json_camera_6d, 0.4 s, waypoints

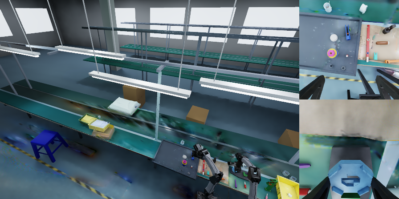R 1083 885 1762, 0 83 55, 40 -51 77, 72. L 555 653 1621, 14 46 87, 95 18 -25, 92. Camera 1754, 0 -84 -54
{"right": {"position": [1.083, 0.885, 1.762], "rotation": [-0.919, -0.219, 0.329, 0.395, -0.506, 0.767], "gripper": 0.072}, "left": {"position": [0.555, 0.653, 1.621], "rotation": [0.267, -0.868, 0.418, 0.953, 0.176, -0.246], "gripper": 0.092}}

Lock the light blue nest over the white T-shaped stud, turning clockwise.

{"right": {"position": [1.086, 0.895, 1.770], "rotation": [-0.919, -0.214, 0.330, 0.394, -0.510, 0.765], "gripper": 0.065}, "left": {"position": [0.555, 0.653, 1.621], "rotation": [0.268, -0.869, 0.417, 0.953, 0.176, -0.246], "gripper": 0.092}}
